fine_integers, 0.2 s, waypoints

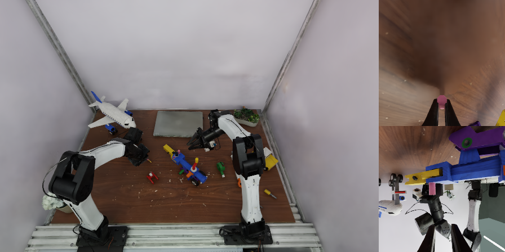R 362 -66 146, -25 84 -49, -96 -27 2, 21. L 357 171 36, 28 -23 -93, 67 -64 36, 10. Camera -120 -53 896, 63 -1 -78, -1 -100 1
36243,-6639,14626,-18175,13935,10918,2104,35682,17095,3569,25733,11089,2372,998

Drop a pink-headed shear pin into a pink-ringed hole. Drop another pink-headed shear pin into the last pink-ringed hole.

36260,-6615,14644,-18183,13919,10911,2113,36815,15152,5978,26026,7986,4805,0
